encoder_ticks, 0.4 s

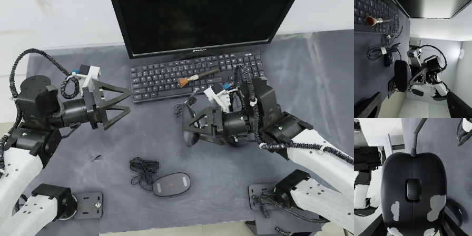R joints 31 63 29 -4 -52 62, 166 -51 151, -1 92 -39, -8 -38 -92, 62. L joints -12 57 29 5 61 -72, 227 110 212, 25 -95 -19, 9 -17 98, 87. Camera -16 -2 821, 31 -1 -95, -5 -100 0
2405,2770,2381,1998,1454,2756,62,1913,2699,2379,2105,2747,1233,87

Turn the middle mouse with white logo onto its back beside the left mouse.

2413,2777,2288,2392,1395,2953,48,1776,2796,2306,2448,2674,1075,93
